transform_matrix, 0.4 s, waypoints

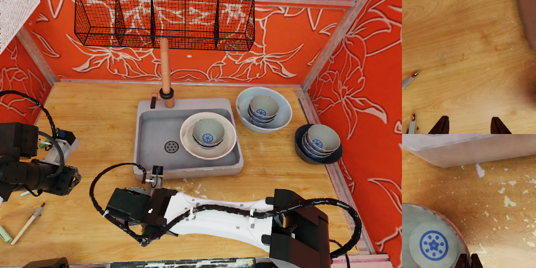R 185 97 64, 40 18 -90, -2 -98 -20, 5. L 239 306 145, 37 -9 -93, -25 -97 0, 39. Camera 0 0 717, 56 -7 -83, -3 -100 7
right matrix: 0.917 -0.016 0.398 0.185 -0.095 -0.979 0.181 0.097 0.387 -0.204 -0.899 0.064; gripper: 0.005
left matrix: 0.896 -0.247 0.369 0.239 -0.229 -0.969 -0.090 0.306 0.380 -0.004 -0.925 0.145; gripper: 0.039

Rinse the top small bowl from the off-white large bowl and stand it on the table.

right matrix: 0.914 -0.041 0.403 0.188 -0.104 -0.985 0.135 0.089 0.391 -0.166 -0.905 0.050; gripper: 0.000
left matrix: 0.897 -0.246 0.368 0.239 -0.229 -0.969 -0.090 0.306 0.379 -0.003 -0.926 0.145; gripper: 0.038
